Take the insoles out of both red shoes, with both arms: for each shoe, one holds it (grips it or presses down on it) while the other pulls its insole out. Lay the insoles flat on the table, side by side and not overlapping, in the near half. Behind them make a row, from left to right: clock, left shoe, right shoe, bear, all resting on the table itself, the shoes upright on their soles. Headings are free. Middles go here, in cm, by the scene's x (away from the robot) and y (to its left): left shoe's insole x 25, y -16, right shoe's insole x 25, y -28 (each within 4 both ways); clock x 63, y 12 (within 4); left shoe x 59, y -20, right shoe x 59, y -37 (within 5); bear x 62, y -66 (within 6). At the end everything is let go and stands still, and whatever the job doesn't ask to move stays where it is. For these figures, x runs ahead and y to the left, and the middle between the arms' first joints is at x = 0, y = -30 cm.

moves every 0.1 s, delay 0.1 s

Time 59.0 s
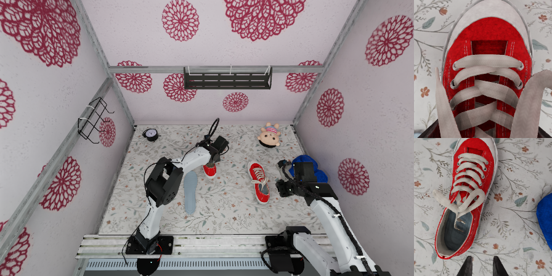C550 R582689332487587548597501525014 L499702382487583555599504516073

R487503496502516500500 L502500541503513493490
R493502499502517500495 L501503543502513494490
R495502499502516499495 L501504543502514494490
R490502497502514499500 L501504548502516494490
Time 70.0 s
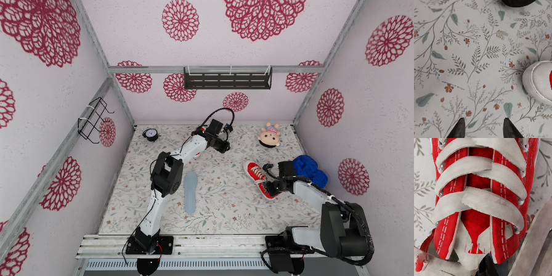C550 R580716342479592533589505545007 L531692389559575530562482424032

R505503499499498496493 L538499476500520495494
R505503499499498496493 L538508473499521496490
R505503499499498496493 L538513471497521497490
R505503499499498496493 L535513472497520497494
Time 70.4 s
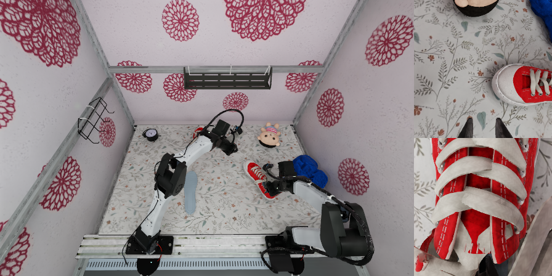C550 R580716342479592533589505545007 L543689382568571520546480413017

R505503499499498496493 L535510472498520497491
R505503499499498496493 L532509474498519497491
R505503499499498496493 L529508477498517497500
R505503499499498496493 L524510479498515498500
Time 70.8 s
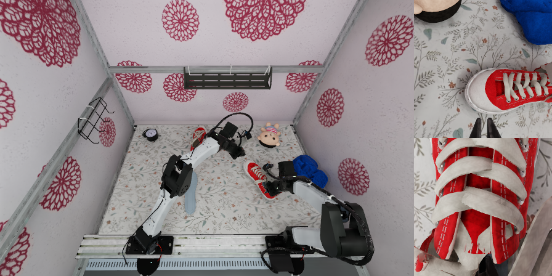C550 R580716342479592533589505545007 L553689376572569508531478407006

R505503499499498496493 L516511483497512499500
R505503499499498496493 L513511486498511499493
R505503499499498496493 L511510488498509499493
R505503499499498496493 L511511489498509499500
